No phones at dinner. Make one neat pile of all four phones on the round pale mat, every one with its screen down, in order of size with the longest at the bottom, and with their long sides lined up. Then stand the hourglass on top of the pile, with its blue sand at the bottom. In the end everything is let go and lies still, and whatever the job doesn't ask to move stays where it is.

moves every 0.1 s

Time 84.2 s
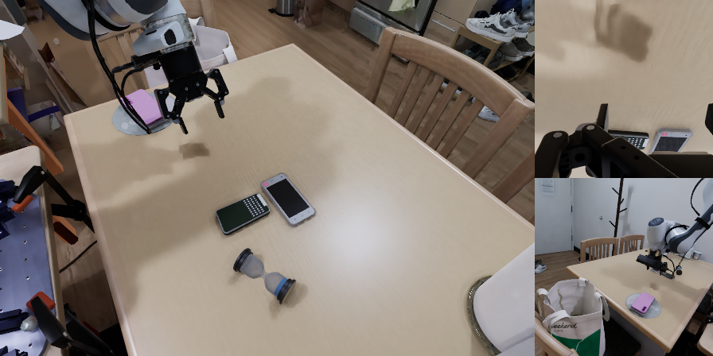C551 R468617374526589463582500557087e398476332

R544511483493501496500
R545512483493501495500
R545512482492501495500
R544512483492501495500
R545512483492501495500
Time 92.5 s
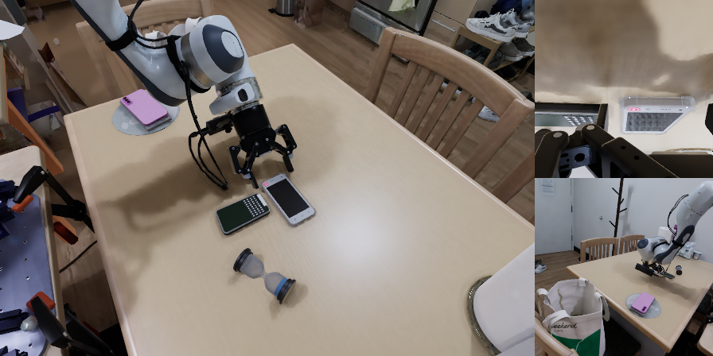C551 R505634349536571439586500552087e415500345

hold
hold
hold
hold
R500500501500500500460
R500500501500500500460
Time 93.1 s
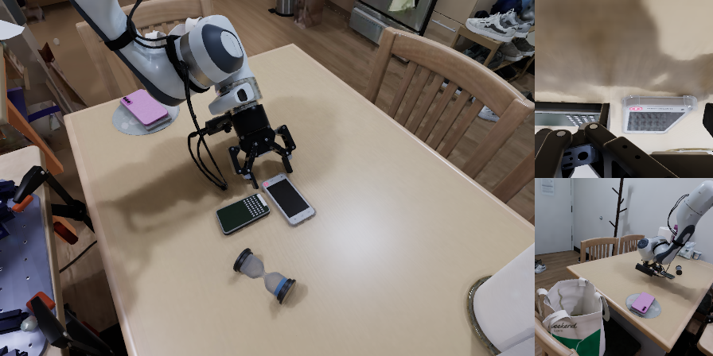C551 R505634349536571439586500552079e415500345

R500500501500500500460
R500500500500500500460
R500500500500500500460
R500500500500500500460
R500501500500500500460
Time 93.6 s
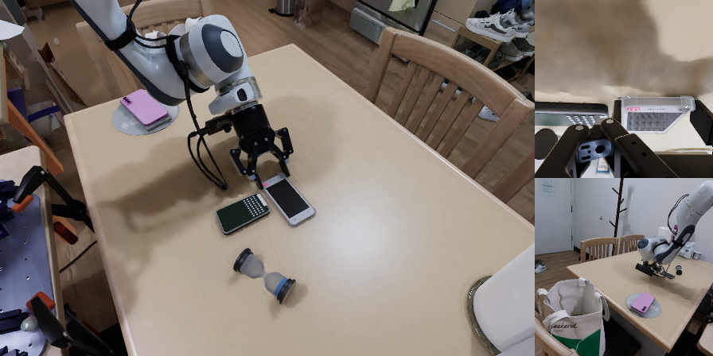C551 R505634349536571439586500552065e415500345

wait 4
R500485501505500503490
R499470502510499507490
R496461506517498511490
R492458508522498514490
R487459512524497516490
R482462515525497517490
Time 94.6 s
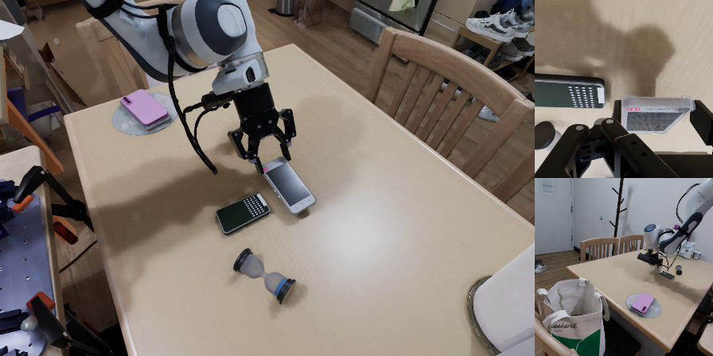C551 R505624352529583453584500554065e414489335

R477467520525497517490
R475471524525496516490
R474473528524496516490
R474474531524496516490
R474475533524496516490
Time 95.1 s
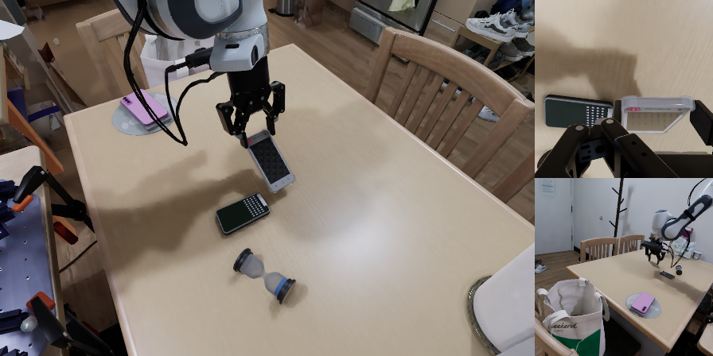C551 R495613363509598485581502558065e411478320

R474476535524497515490
R474477535523497515490
R473478535522497516490
R481483524515498512490
R481484525516498512490
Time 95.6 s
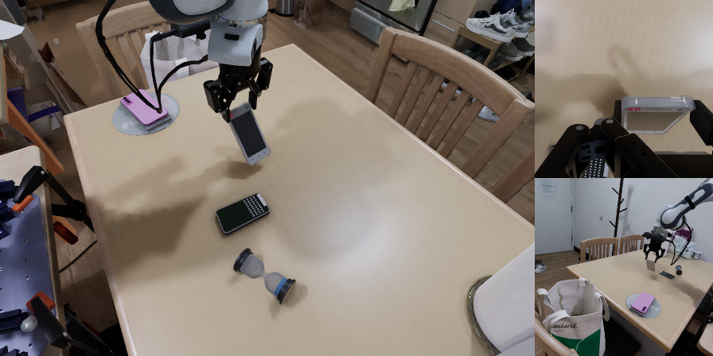C551 R485606376491599511578500562065e409475314

R479484529517498514490
R485486524514499512490
R485485526515499513490
R485483531518499514490
R482483538521499517490
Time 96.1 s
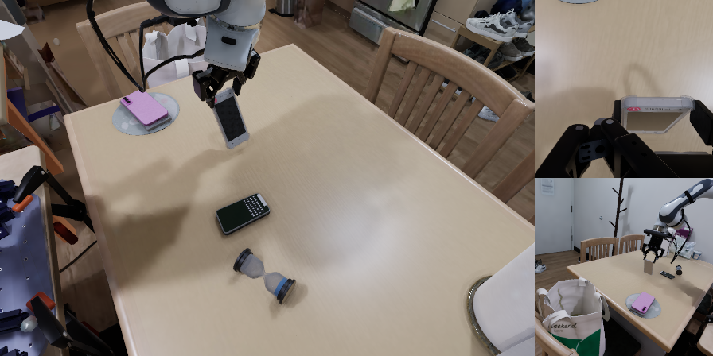C551 R475603385475593527576501565065e410475312

R483484540523498518490
R485488541523498519490
R488493540523498520490
R491498539523499521490
R493501538524499521490
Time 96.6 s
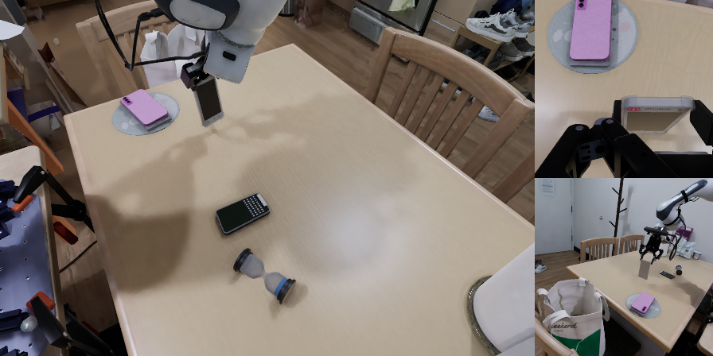C551 R465600395456578544573502569065e415478310

R497503535524499521490
R500503532524500521490
R504502527523500521490
R508501524522500520490
R511499519520501518490e539547494
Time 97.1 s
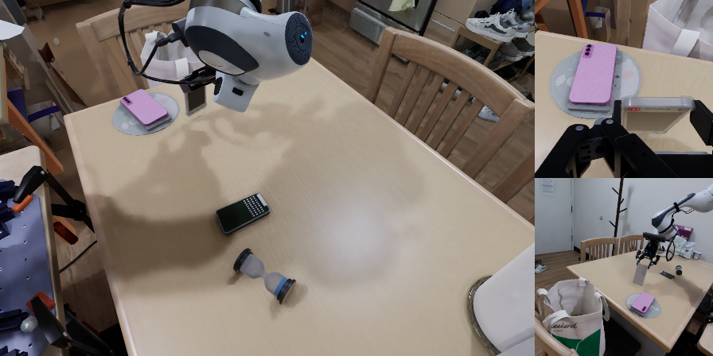C551 R458603404437551558569502573065e429490308

R514498517519501517490e535546494
R518506511514502513490
R522514506510503508490
R527517499506503505490
R529516494505503504490
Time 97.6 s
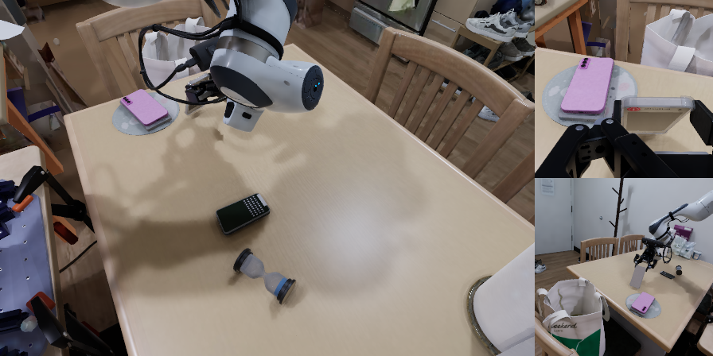C551 R460608405432537563568501573065e437501307

R531514489504503503490
R532515486503502503490
R531517485502501502490
R531522484
R531527483499501498490
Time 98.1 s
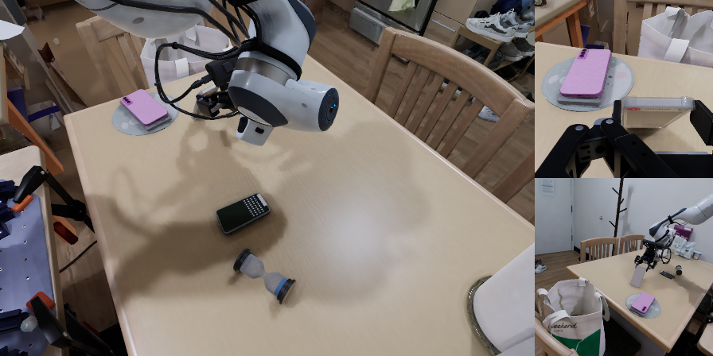C551 R466611400432535564569501573065e440506305

R531530482496502496490
R531534481494502493490
R531537481492502491490
R530539482491501490490
R528539485491501490490
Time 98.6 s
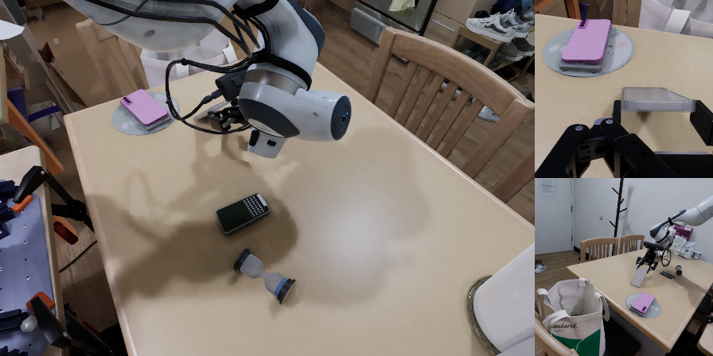C551 R472617394434542562569500572066e441508304

R525537488491501491490
R521531492493501493490
R519529494494502494490
R518527494494502494490
R518527494494502494490
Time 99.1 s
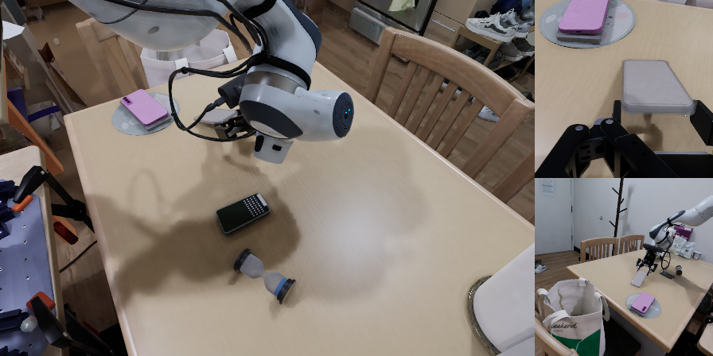C551 R475624391438552559569500573066e441508306

R517525495494502494490
R517523495495502495490
R516523495495502495490
R516522494495502495490
R515520495495502496490
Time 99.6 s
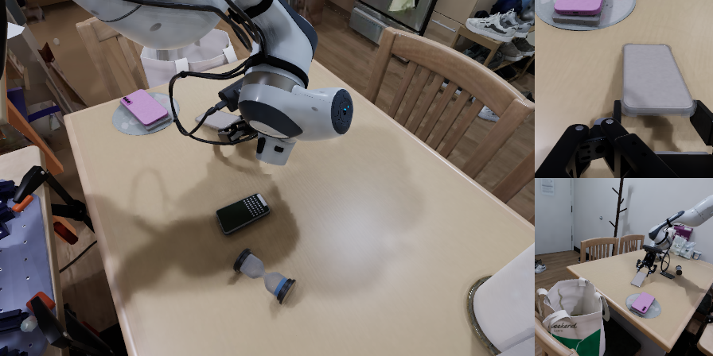C551 R477628390440557556568500573065e441509308

R513517496496502497490
R512515496497502498490
R512514497497502498490
R512513497497502499490
R512513497497502499490
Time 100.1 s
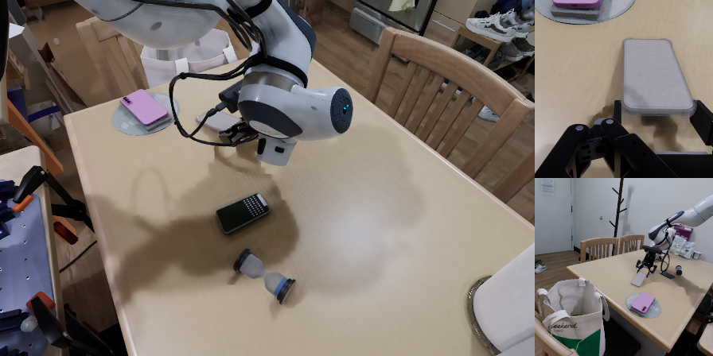C551 R478629390441558556568500573065e441509308

R511512498498502499490
R509509499
R506506501
R503502501
R501499502
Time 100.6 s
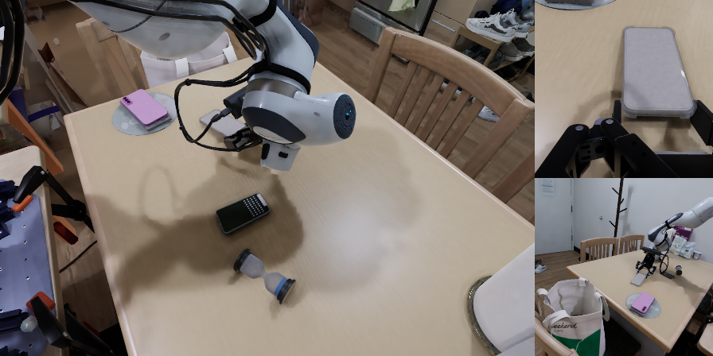C551 R480633388442560555569500572065e442511309

R500497502
R499497501
R498497501
R497497500
R497497500
R497497500
R497497500
R497497500
R497497500
R497497500
R497497500
R497497500
R498497500
R498497500
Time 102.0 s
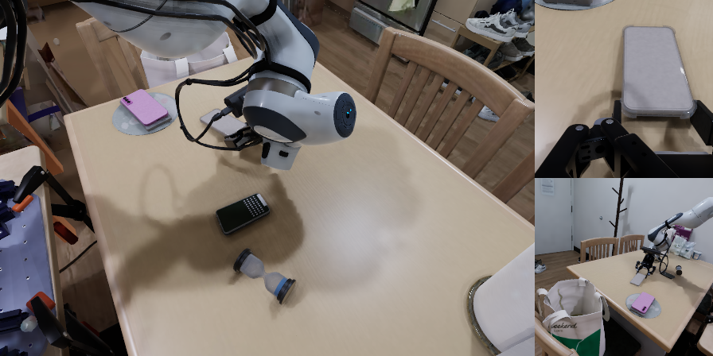C551 R481633389442560555569500572065e442511309

R499498499
R499498499500500500522
R499498500500501500522
R500498500500501500522
R500498499500501500516
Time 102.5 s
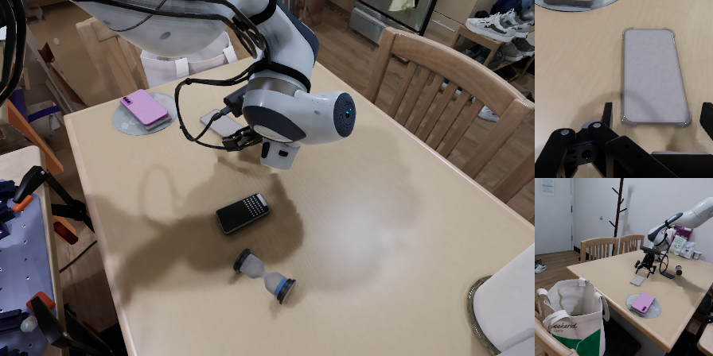C551 R480632389442560555569501572084e442511309

R500499499500501500507
hold
hold
hold
hold
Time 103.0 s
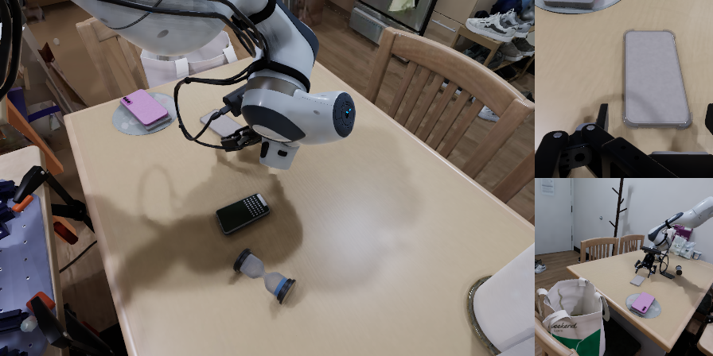C551 R480632389442560555570501572087e441511309

hold
hold
hold
R500499502495500494500
R499497503490500488500
R495497505485499484500
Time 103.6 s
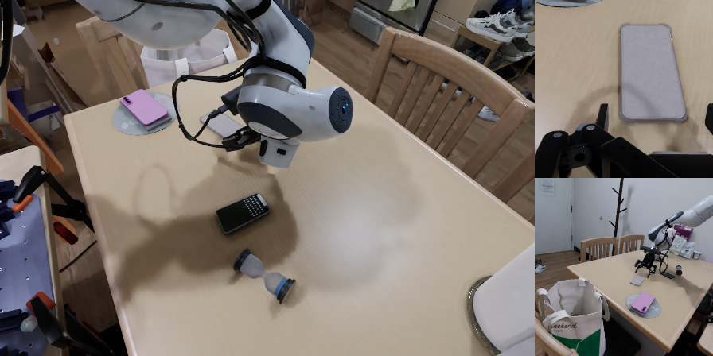C551 R481632389447565555571499570087e440508310

R490497506481498482500
R486499506479497481500
R485501504478497480500
R485503503479498480500
R485503503479498480500
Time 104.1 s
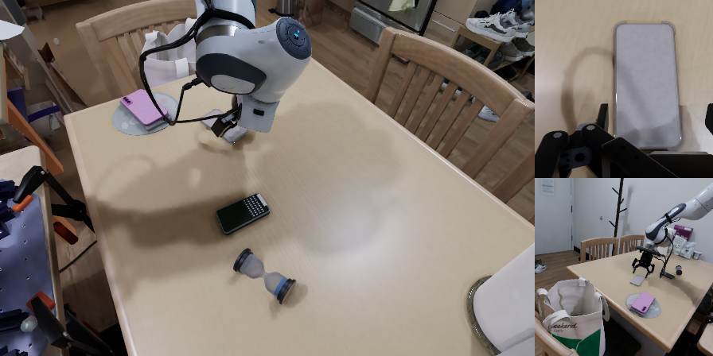C551 R477632395464585537571500570087e429496320

R486503502480498480500
R488502503481498481500
R492501501486498486500
R495500501486498487500
R498501499486498487500
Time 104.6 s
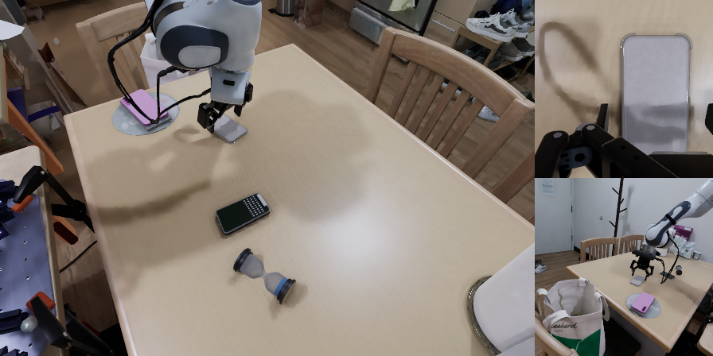C551 R472633397481596519571500571087e418490330

R500501499487498487500
R499502501486498485500
R498502502484498484500
R499504502488498487500
R500506503492498492500
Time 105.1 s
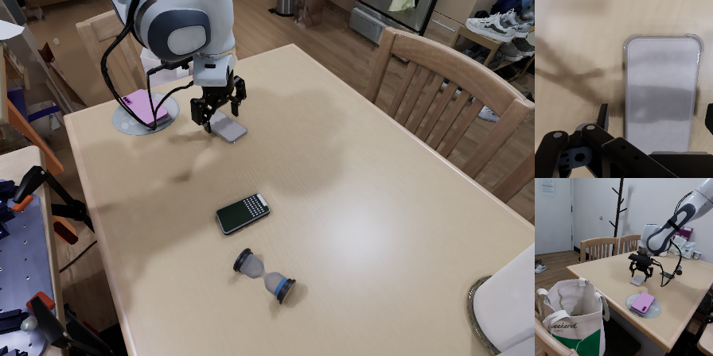C551 R471634398496600503571501570087e410489338

R503505501496497495500
R507504498497497497500
R508504498498497498500
R506504500498497498500
R504504502498497498500
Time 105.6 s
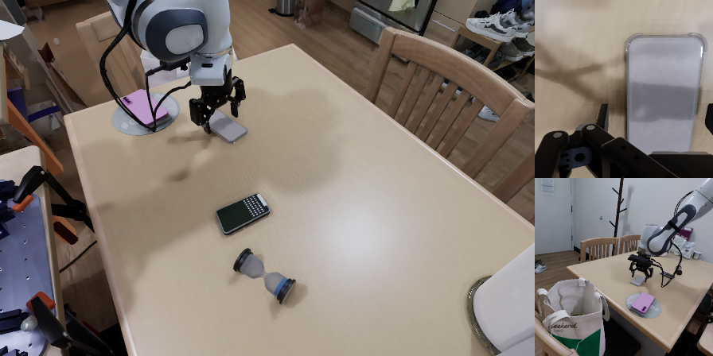C551 R471634397498600501571500570087e409489340

R503504502498497498500
R503504503499497499500
R502504503
R503504503
R503503503
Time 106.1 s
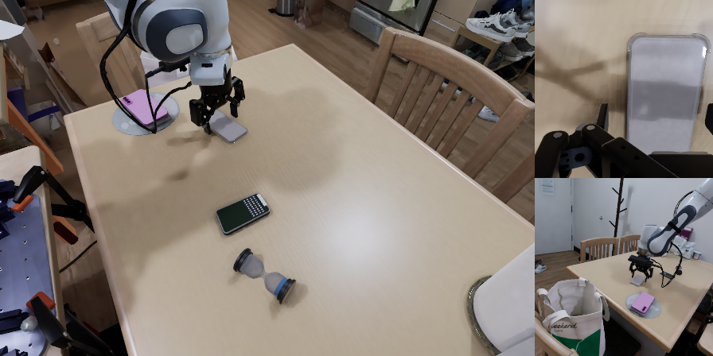C551 R471635397499600500570501572087e409489340

R503502503
R503501502
R502501501
hold
hold
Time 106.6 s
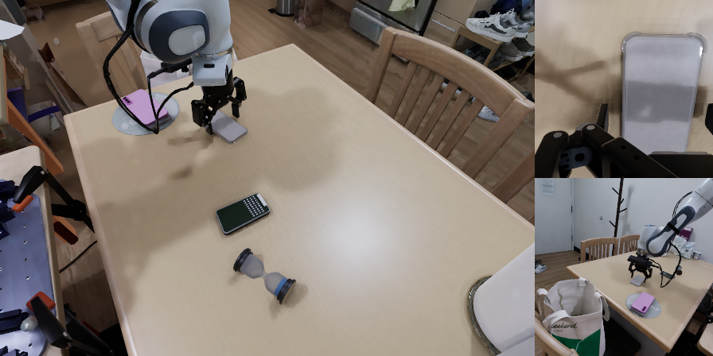C551 R472636397499600500570500572087e409490341

hold
hold
R499499500500500500460
R499499500500500500460
R499499500500500500460
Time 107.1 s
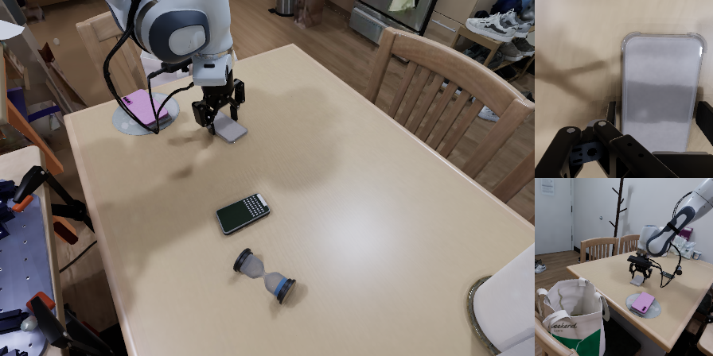C551 R472636397499600500570500572070e410490341

R499499500500500500460
R499499500500500500460
R499499499500500500460
R499499499500500500460
R499499499500500500460
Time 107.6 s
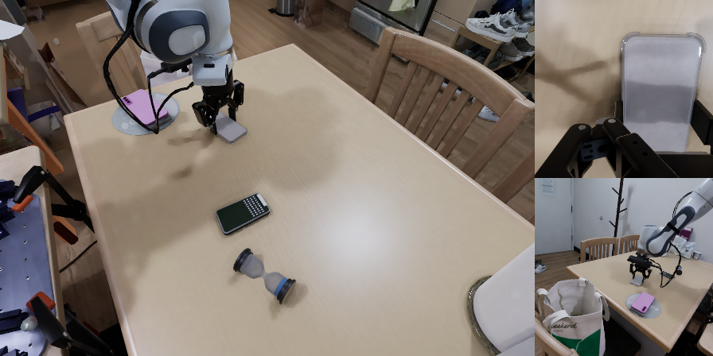C551 R472636397500600500569500572063e409490341

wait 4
R499491499
R499483499
R484473503500501500490
R469465507
R454466509499502501490
R446470509499503501490
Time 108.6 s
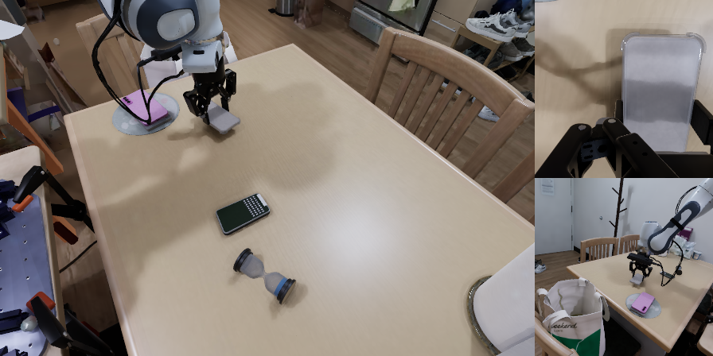C551 R466629402500600501569499572063e405486340

R450476505499504501490
R452482503499504500490
R454485502499504500490
R458486502499503500490
R457487504499503499490
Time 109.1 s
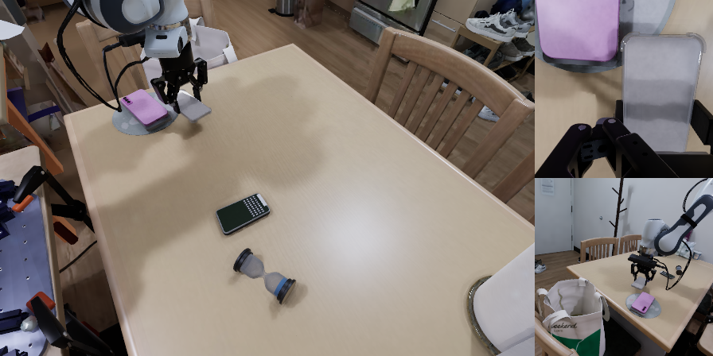C551 R448625406499600500570501571063e396480339

R456488506500503499490
R458489506500503499490
R457490507501503499490
R458491507501503499490
R460491507501503499490
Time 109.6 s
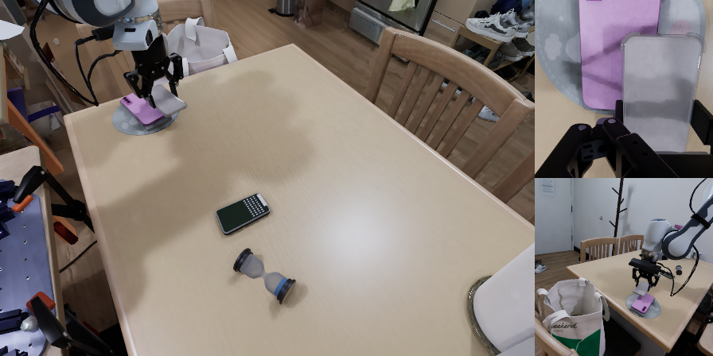C551 R432624409499600499571502570063e390478339

R471492505501503499490
R476493504501503499490
R480494504502503499490
R481495504502503499490
R481495504
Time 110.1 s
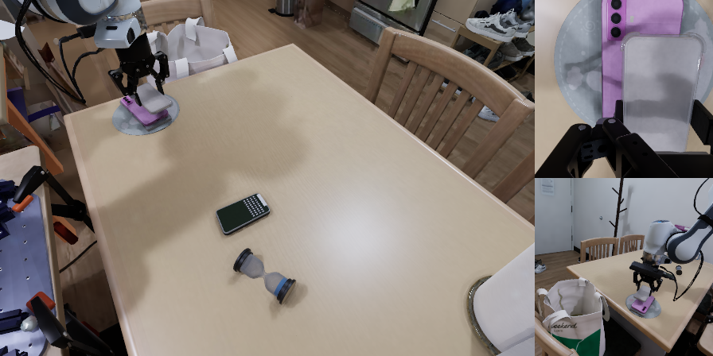C551 R424624411499600499572502569062e387477339

R483495503
R485494503
R487494502
R488493502
R488493503
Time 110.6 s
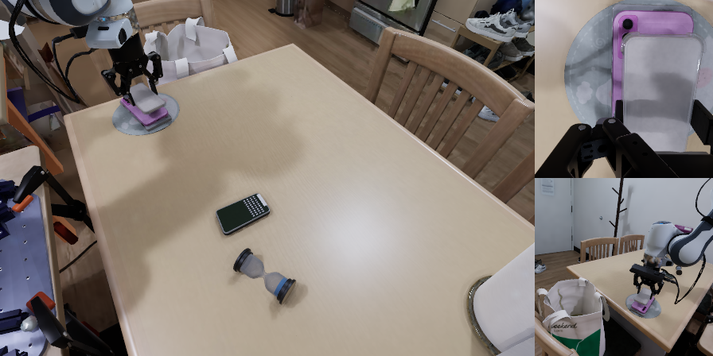C551 R419625413499600499573502569062e385477340

R489493502
R492493502
R494493501
R496493500
R496493500
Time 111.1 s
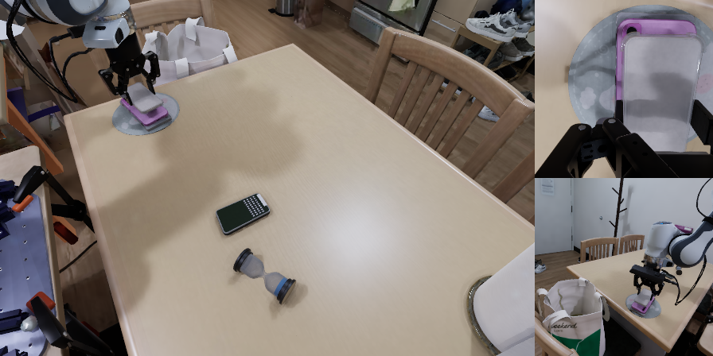C551 R418625413499600499573502569062e385477340

R497493500
R497494500
R498495499
R500497499
hold
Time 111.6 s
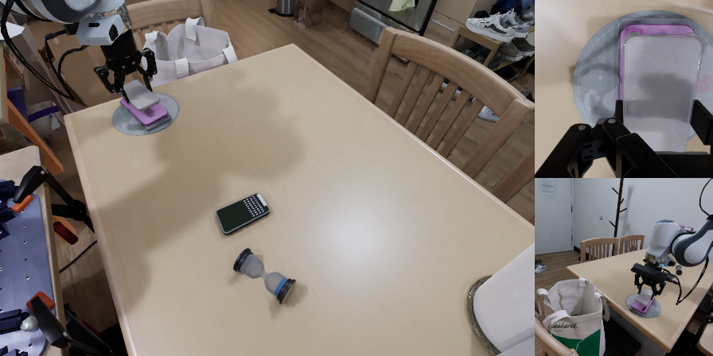C551 R417623413500600500573500568062e384475338

R502501500
R502502500
R501502501
R500502501
R500502501
R500502501
R500502501
R500502501
R500502501
R500502501
R500502501
R500502501
R500502501
hold
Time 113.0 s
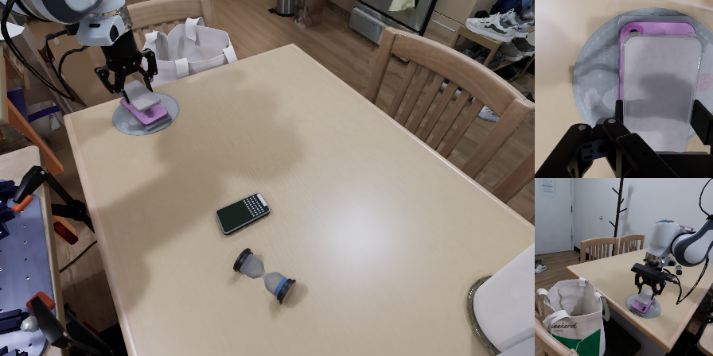C551 R417623413500600500574500568062e384475338

hold
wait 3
R501504502
R501508502
R501511502
R501512502
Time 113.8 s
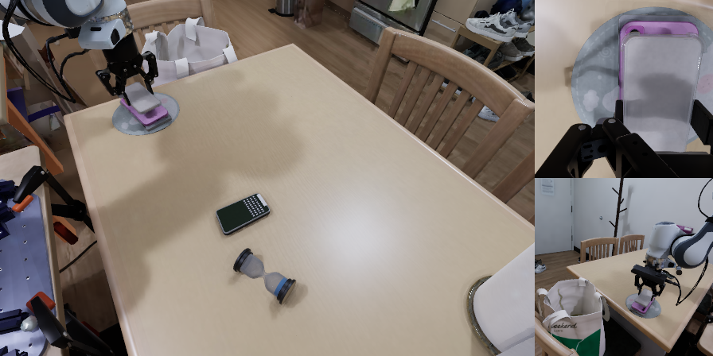C551 R417625413500600500574500568062e385476339

R501510502
R501509503
R501508503
R501509503
R501507502
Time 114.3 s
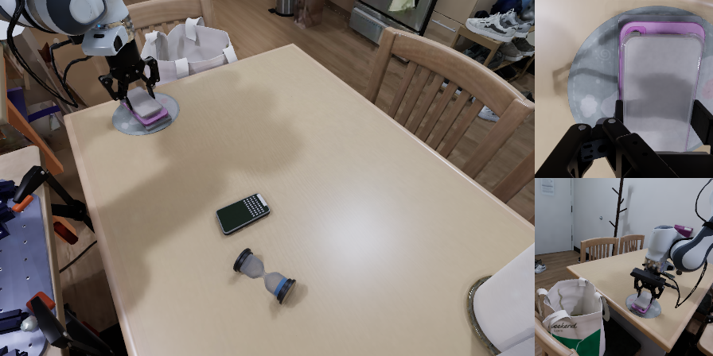C551 R417628413500600500574500568062e385478341

R501505502
R501502502
R501500502
hold
hold
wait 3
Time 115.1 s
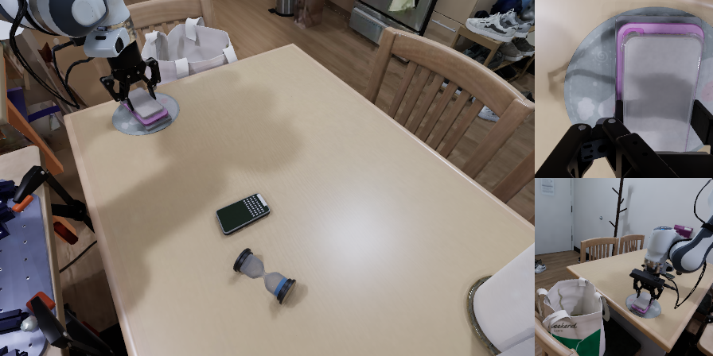C551 R417629413500600500574500568062e386479342

R500500500499500500525
R500500499499500501525
R500500499499500501525
R500500498499500501518
R499501498499501501509
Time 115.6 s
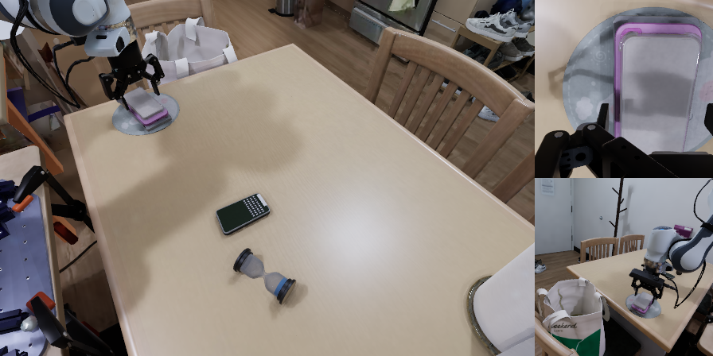C551 R418629414500600500573500568087e386479342

R499501498
hold
hold
hold
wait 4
R500488500
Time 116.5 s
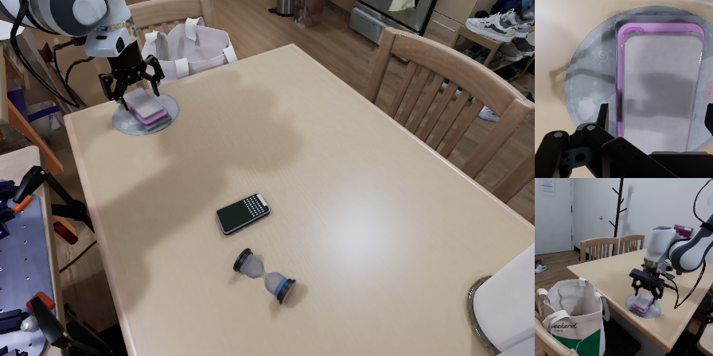C551 R417629413499600499574501567087e386479342

R500476500
R506473495503493502500
R512472489506486505500
R522476477508481508500
R529480467508479509500
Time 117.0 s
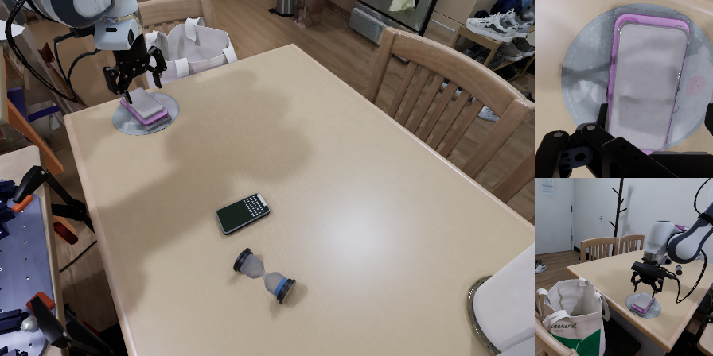C551 R422623413493600504564501577087e389477337

R533484460507480509500
R533486459507480508500
R526488465505483507500
R524489466504485506500
R524490468504485506500
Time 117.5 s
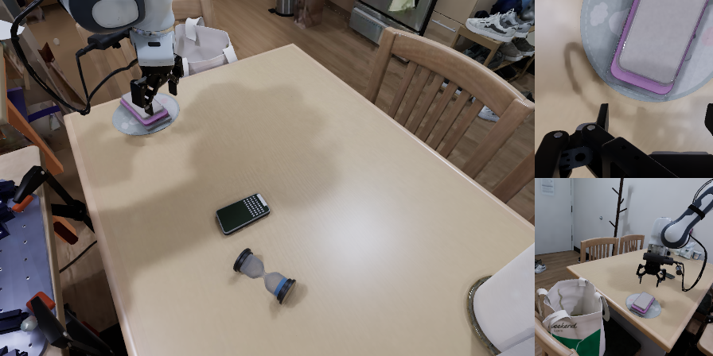C551 R435621400480598509545501589087e398475329

R527490469504485506500
R531491468504486507500
R534493468503486507500
R535495469503487507500
R525498479502491504500
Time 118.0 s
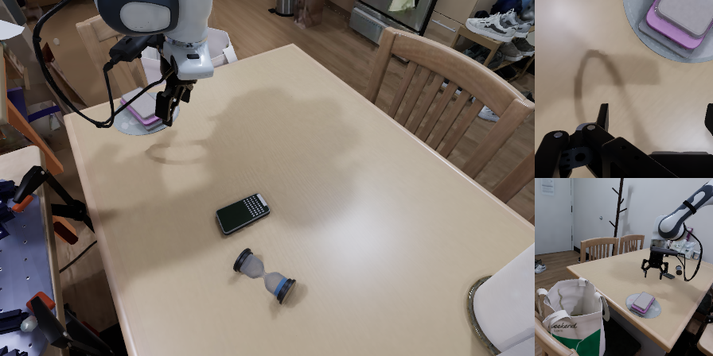C551 R448618388469595509528500596087e404475323

R526502480501491504500
R527504477500489505500
R533504472499488506500
R529504476499491504500
R533505473498491504500
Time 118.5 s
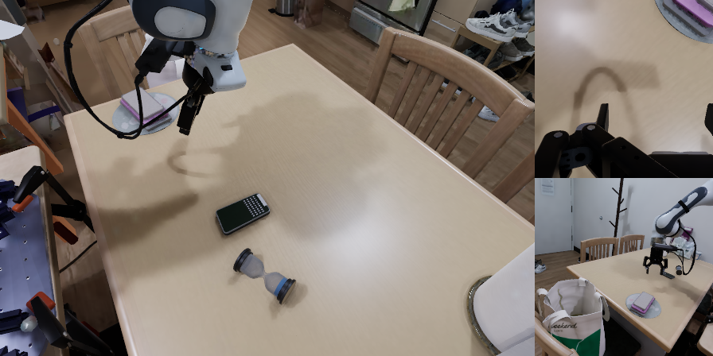C551 R457617380461592509516498599087e410478321

R534506471498489504500
R538506468497487505500
R531506474497491503500
R533507473497491504500
R535507471497489504500
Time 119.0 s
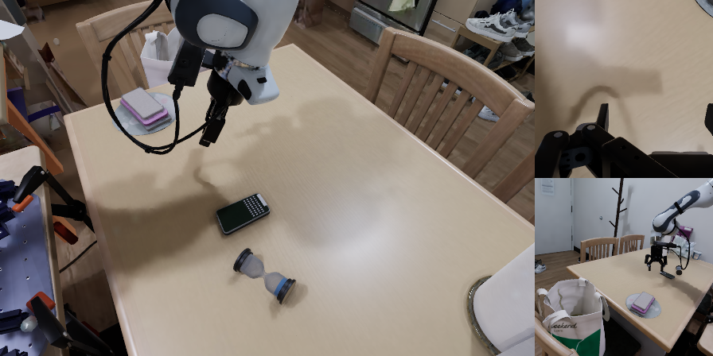C551 R467617372454589505504497600087e418483320

R539507467496487505500
R532507474496490503500
R534507473496490504500
R535508471496488504500
R540507466495486505500
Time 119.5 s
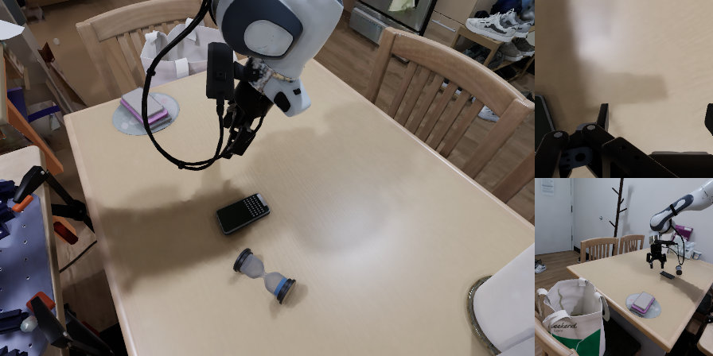C551 R477618363447585498490496599087e426491319

R533508473495490503500
R535509472495489504500
R537509470494487505500
R541508468494486506500
R543509468493485506500
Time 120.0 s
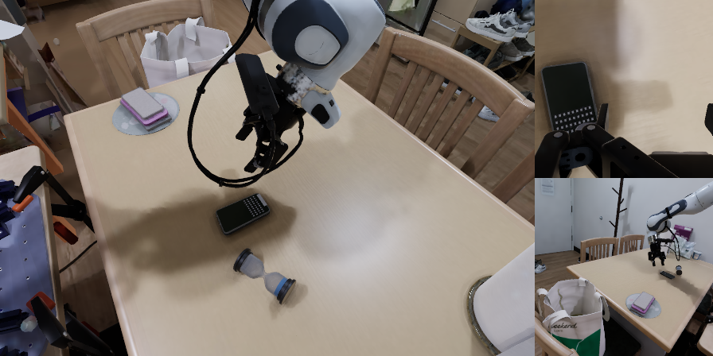C551 R486618354441580489477496597087e433500319

R541510470493485505500
R537511474493486504500
R532510479493488503500
R528509483493489502500
R525507485493490501500
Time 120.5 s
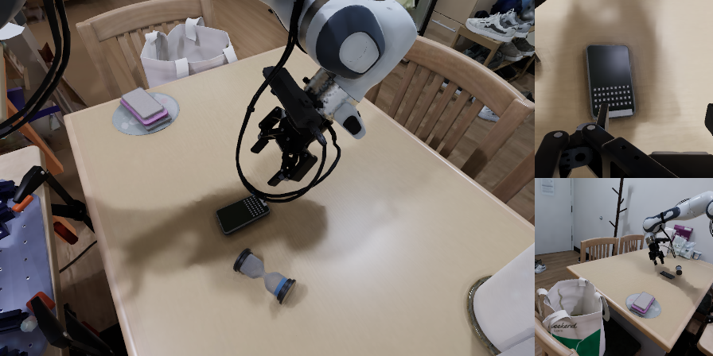C551 R496619345437574478461494592087e440516320

R522506487493491500500
R520506488493492500500
R518506489493492499500
R518506489492492499500
R517506490492492498500
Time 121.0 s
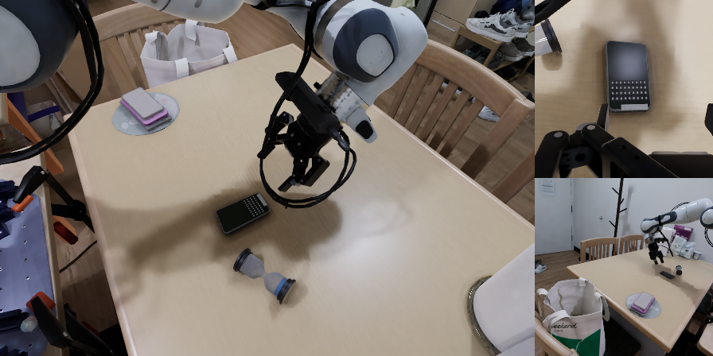C551 R500619342435571472455493589087e443527321

R516505492492493498500
R513505494493494497500
R511505495493496496500e498516511
R510504495493497495500
R508502496494497496500
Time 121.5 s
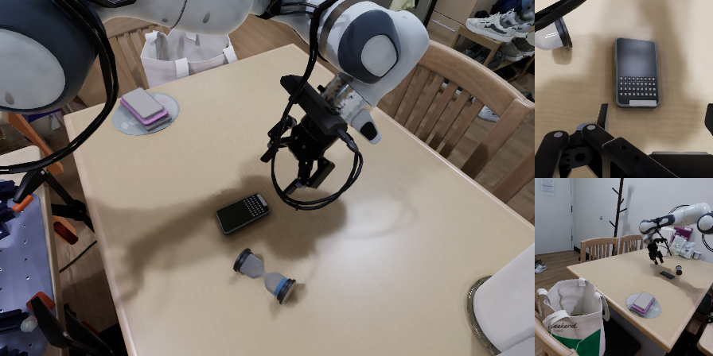C551 R502620341435570469452494587087e444533322

R507501497494498496500
R505501498495498497500
R504502498496499498500
R502502498497499498500
R501502497e500499500
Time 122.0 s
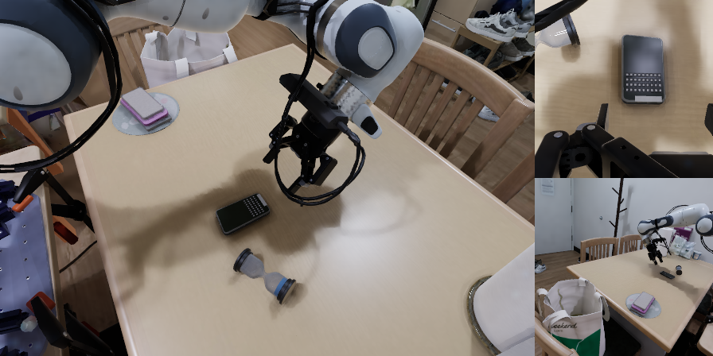C551 R504621341438570464449500586087e443534324

R501501498
hold
hold
hold
hold
